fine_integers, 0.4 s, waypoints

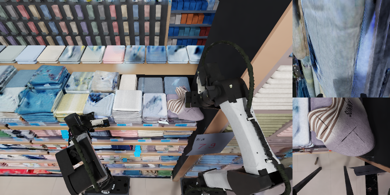R 281 -179 551, 48 -2 -88, -2 -100 1, 93. L 329 359 346, 88 0 -48, -48 -2 -88, 37. Camera -122 37 1072, 63 2 -77, 3 -100 0
28113,-17920,55141,30330,-310,7748,9320,32921,35945,34578,-15886,15504,-9435,3711

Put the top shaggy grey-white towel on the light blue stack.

28100,-17925,55148,30328,-311,7748,9320,27468,35861,41338,-16545,16925,-8561,3790
